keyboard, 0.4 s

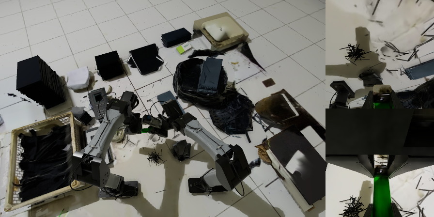R -78 799 339, -77 64 3, 3 0 100, 22. L -132 806 340, 27 96 -1, 5 0 100, 22. Camera 987, -2 87 50, 100 2 0

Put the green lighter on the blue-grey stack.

R> x8 L> z24
